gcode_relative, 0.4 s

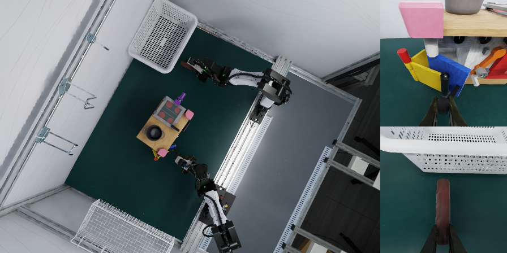R 434 -299 65, 72 0 -69, 0 -100 -1, 16. L 298 156 116, 93 -12 -33, -13 -99 0, 16. Camera 286 43 1378, 2 -4 -100, -89 -46 0

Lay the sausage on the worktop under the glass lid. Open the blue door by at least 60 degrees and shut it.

T1 G91 G1 X0.0 Y0.0 Z0.0 A0.0 B0.0 C0.0 S0.0
T2 G91 G1 X14.3 Y-32.7 Z-1.0 A0.1 B0.0 C-1.1 S0.0
